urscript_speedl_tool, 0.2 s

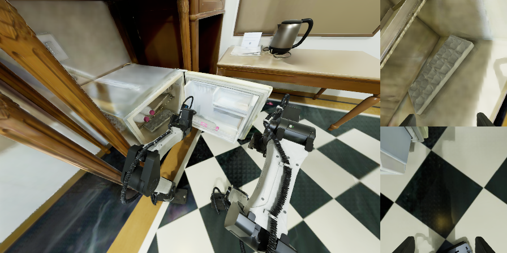R 288 442 246, 23 91 34, 84 0 -55, 56. L -131 493 510, -49 38 78, 77 62 18, 57. Camera 722, -4 75 66, 100 6 0

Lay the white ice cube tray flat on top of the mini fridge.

speedl(in_tool([0.000, 0.000, 0.000, 0.00, 0.00, 0.00]), a=5) # right
rq_move(106) # right
speedl(in_tool([-0.030, 0.012, 0.077, 0.11, -0.10, 0.16]), a=5) # left
rq_move(104) # left
